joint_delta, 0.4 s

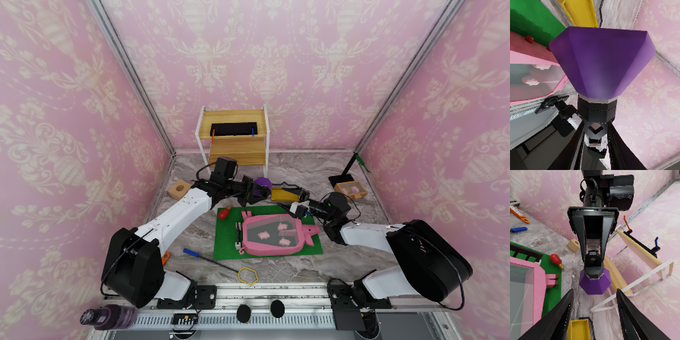R joints 26 89 27 63 -43 -44, 297 -42 209, 38 92 1, 66 -28 70, 60. L joints -24 87 65 -21 49 -94, 300 30 230, 12 -89 -45, 67 -26 69, 30. Camera -51 64 797, 63 0 -77, 0 -100 0

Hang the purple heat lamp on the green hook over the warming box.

R505500506494494501501 L500500498501504500489
